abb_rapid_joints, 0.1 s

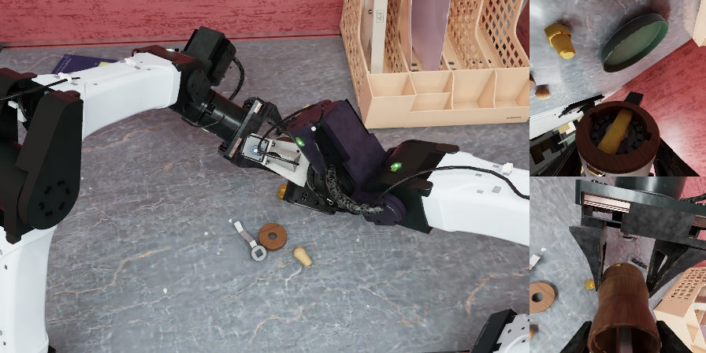R joints 48 77 50 -19 20 -34, 285 -71 153, 69 25 -68, 72 -36 59, 54. L joints -30 123 94 -41 57 -78, 327 -48 121, -27 -82 -50, 69 -53 49, 60. Camera -117 4 714, 56 -3 -83, -5 -100 0
T_ROB_R: MoveAbsJ [48.2,77.3,49.7,-19.1,20.2,-33.7], vmax, fine, tool0;
T_ROB_R: g_MoveTo 53.9;
T_ROB_L: MoveAbsJ [-30.1,122.8,93.6,-41.3,57.5,-77.7], vmax, fine, tool0;
T_ROB_L: g_MoveTo 59.6;

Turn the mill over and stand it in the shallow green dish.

T_ROB_R: g_MoveTo 13.3;
T_ROB_L: g_MoveTo 23.9;
